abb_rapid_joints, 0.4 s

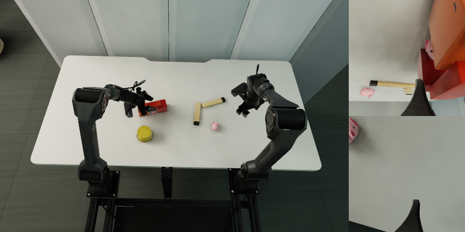R joints 0 99 -62 -16 60 -26, 296 -357 143, -6 -21 -98, 53 -83 15, 60. L joints -5 123 -64 -74 40 -49, 384 112 64, 16 -68 -72, 97 23 0, 59. Camera -189 25 1021, 47 -3 -88, -2 -100 2
T_ROB_R: MoveAbsJ [-0.3,99.2,-62.1,-15.7,60.5,-25.9], vmax, fine, tool0;
T_ROB_R: g_MoveTo 60.0;
T_ROB_L: MoveAbsJ [-5.5,123.0,-63.6,-74.2,40.2,-49.2], vmax, fine, tool0;
T_ROB_L: g_MoveTo 59.1;

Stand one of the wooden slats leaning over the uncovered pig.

T_ROB_R: g_MoveTo 58.8;
T_ROB_L: MoveAbsJ [-3.8,119.8,-63.0,-70.3,42.2,-52.0], vmax, fine, tool0;
T_ROB_L: g_MoveTo 59.4;
